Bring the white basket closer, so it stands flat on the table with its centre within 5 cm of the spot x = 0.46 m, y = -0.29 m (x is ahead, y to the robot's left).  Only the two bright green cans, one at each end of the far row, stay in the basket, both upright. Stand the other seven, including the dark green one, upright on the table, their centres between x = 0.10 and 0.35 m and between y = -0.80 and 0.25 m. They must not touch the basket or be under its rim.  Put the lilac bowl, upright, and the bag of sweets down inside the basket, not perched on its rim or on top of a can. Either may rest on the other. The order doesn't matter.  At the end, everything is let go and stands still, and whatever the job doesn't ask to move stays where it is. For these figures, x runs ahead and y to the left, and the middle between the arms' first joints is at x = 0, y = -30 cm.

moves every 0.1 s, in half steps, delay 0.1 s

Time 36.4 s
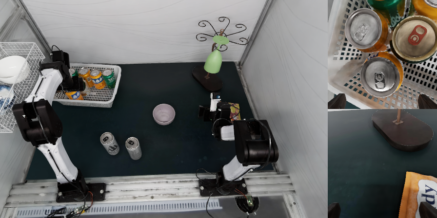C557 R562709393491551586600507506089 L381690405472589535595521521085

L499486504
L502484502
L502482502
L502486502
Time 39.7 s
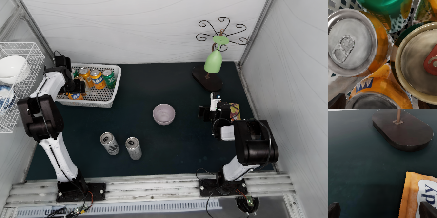C557 R562709393491551586600507506089 L378702410473589536596521520085

L501514496
L501514496
L501514496
L501514496
L501514496
L501514496
L501512496
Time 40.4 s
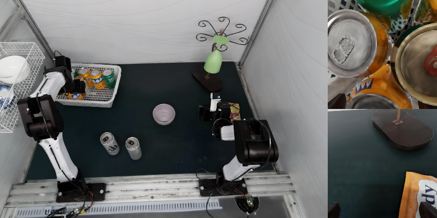C557 R562709393491551586600507506089 L378702410473590536596521520085

L500508498
hold
hold
hold
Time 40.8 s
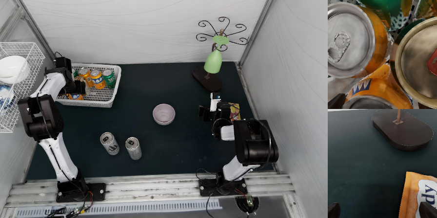C557 R562709393491551586600507506089 L378703409473590536596521520085

hold
hold
L500500498498500500464
L500502498498500500464
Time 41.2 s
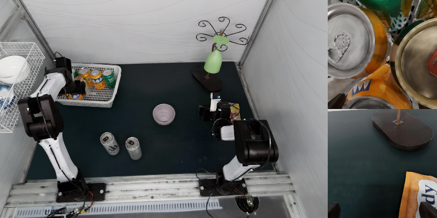C557 R562709393491551586600507506089 L378703410473590536596521520078

L500500498498500500480
L502500498498500500480
L502500498498500500480
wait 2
L505458497
L507416497
L526374488504502501490
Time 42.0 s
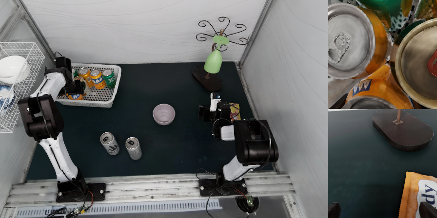C557 R562709393491551586600507506089 L379703409474590534596520520070

L544340480512504504490
L561326471517504505490
L552344478521502505490
L554330476527502506490
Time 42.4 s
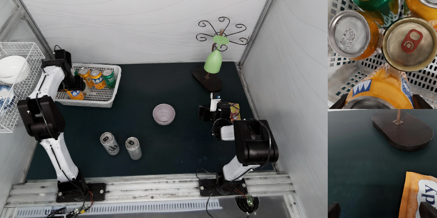C557 R562709393491551586600507506089 L386690407477592532597519515070

L527362484525498506490
L540354478527496506490
L551338471531496507490
L544354475529498507490
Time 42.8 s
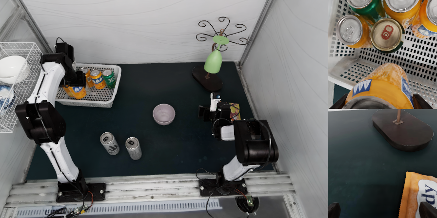C557 R562709393491551586600507506089 L393679404477591534597519514070

L553358472532500505490
L548374465530496505490
L551384455526496504490
L536394465525494506490
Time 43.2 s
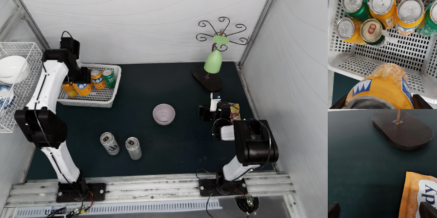C557 R562709393491551586600507506089 L403669399479590539598519511070

L545402460526496504490
L547408457526494502490
L557412448526494502490
L544424454524494502490
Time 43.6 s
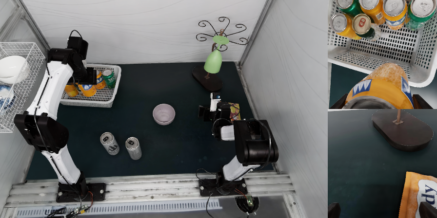C557 R562709393491551586600507506089 L412665395480589541598518509070

L542436452520494501490
L542446450520492501490
L549448445520492501490
L538446453520492501490
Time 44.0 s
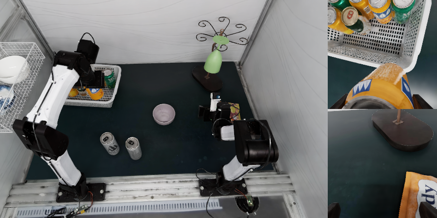C557 R562709393491551586600507506089 L424663387481589541598518507070

L542442454522494499490
L540444454522492499490
L547448447520492499490
L535448455520492499490
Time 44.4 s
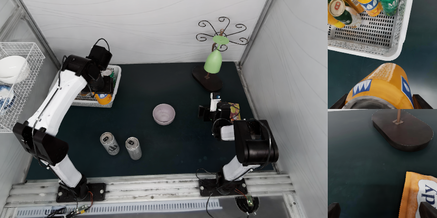C557 R562709393491551586600507506089 L433662381483589542598517505070

L536450453520492499490
L534452451520490499490
L541452446520492499490
L531452456519492497490
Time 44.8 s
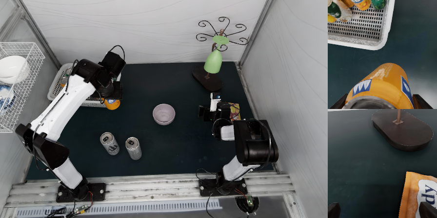C557 R562709393491551586600507506089 L445661373484589543599516503070

L531452456519492497490
L531452454519490497490
L542450452521492497490
L534450463521492495490
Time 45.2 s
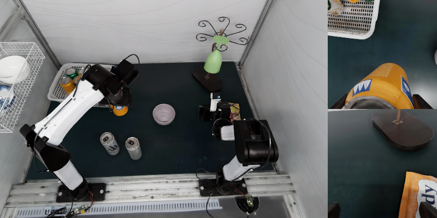C557 R562709393491551586600507506089 L454661365485589543599516501070

L536454465521492495490
L535462467519490497490
L544466462519492497490
L537468471517494497490
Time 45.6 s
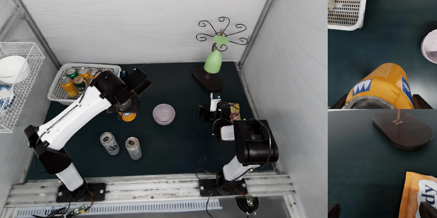C557 R562709393491551586600507506089 L464660358488589545599514500070

L535478469517492497490
L533486469516492499490
L540494464516492499490
L531492472514494498490
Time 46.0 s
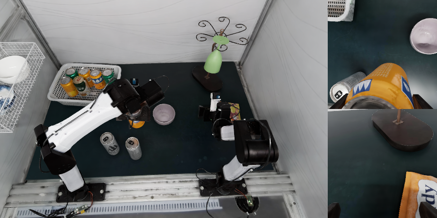C557 R562709393491551586600507506089 L472662352489589545599513499070

L526506476514494500490
L522518477514494502490
L527532472511496506490
L523520479512498504490
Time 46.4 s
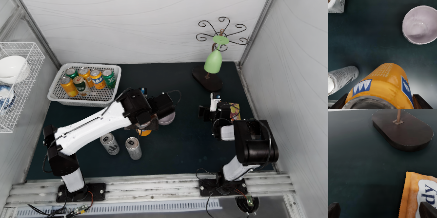C557 R562709393491551586600507506089 L479669344488589544599514498070

L527524482512498502490
L523530483514496500490
L524540475512498502490
L521530483512498502490
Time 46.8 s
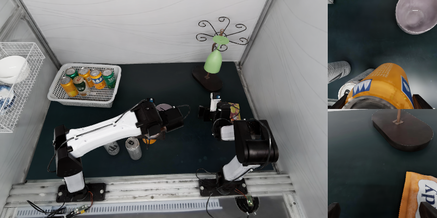C557 R562709393491551586600507506089 L484676340487589543599516497070

L525530484512498500490
L527532484512498500490
L528542476510500502490
L521532481510500502490
